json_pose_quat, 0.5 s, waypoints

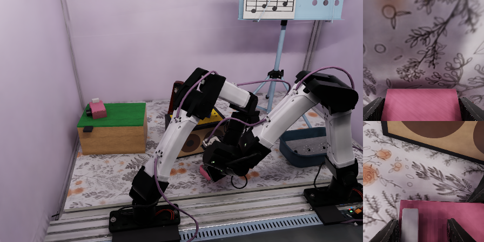R 165 73 50, 77 24 -59, 41 -90 17, 34. L 199 18 24, -15 30 -94, -91 -42 1, 52. Camera -568 289 688, 84 -13 -52, -15 -99 1
{"right": {"position": [0.165, 0.073, 0.050], "rotation": [0.022, -0.863, -0.225, -0.453], "gripper": 0.034}, "left": {"position": [0.199, 0.018, 0.024], "rotation": [0.088, -0.830, 0.531, 0.144], "gripper": 0.052}}

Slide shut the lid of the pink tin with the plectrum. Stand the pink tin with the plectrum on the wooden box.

{"right": {"position": [0.110, 0.041, 0.090], "rotation": [0.047, -0.866, -0.208, -0.453]}, "left": {"position": [0.197, 0.018, 0.024], "rotation": [0.095, -0.827, 0.534, 0.150], "gripper": 0.046}}
